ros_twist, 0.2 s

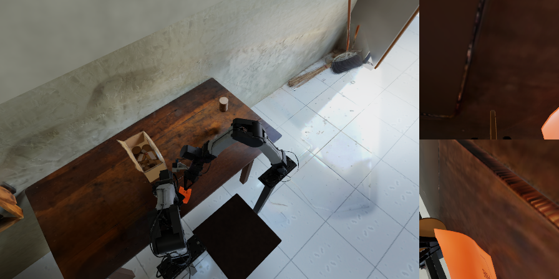R 237 106 12, -25 77 -59, 21 -55 -81, 0. L 183 207 24, -8 -1 -100, 25 -97 -1, 18. Camera -175 300 1147, 41 -35 -84, -65 -76 0

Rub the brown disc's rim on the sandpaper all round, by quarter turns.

right_twist: {linear: {x: 0.000, y: 0.000, z: 0.000}, angular: {x: 0.00, y: 0.00, z: 0.00}}
right_gripper: {position: 0.000}
left_twist: {linear: {x: -0.014, y: 0.002, z: 0.011}, angular: {x: -0.11, y: 0.48, z: -0.07}}
left_gripper: {position: 0.019}
